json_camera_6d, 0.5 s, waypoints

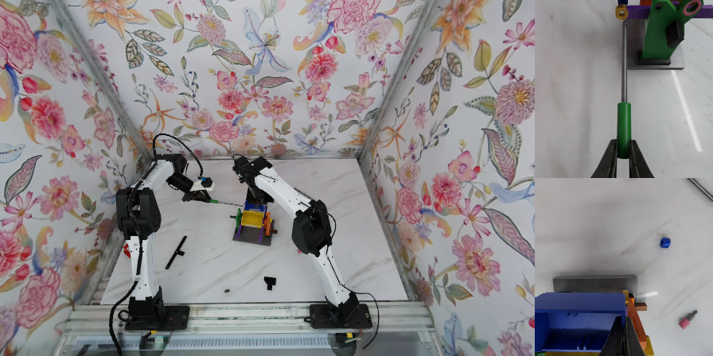R -11 97 901, 16 48 87, 98 3 -19, 3. L -255 90 958, 65 56 51, -17 76 -63, 12. Camera 901, 0 -64 -77
{"right": {"position": [-0.011, 0.097, 0.901], "rotation": [0.119, -0.879, 0.462, 0.981, 0.031, -0.193], "gripper": 0.003}, "left": {"position": [-0.255, 0.090, 0.958], "rotation": [0.740, -0.325, -0.589, -0.166, 0.760, -0.628], "gripper": 0.012}}

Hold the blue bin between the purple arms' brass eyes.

{"right": {"position": [-0.010, 0.093, 0.897], "rotation": [0.126, -0.883, 0.451, 0.981, 0.043, -0.189], "gripper": 0.000}, "left": {"position": [-0.253, 0.088, 0.959], "rotation": [0.742, -0.327, -0.585, -0.161, 0.760, -0.630], "gripper": 0.000}}
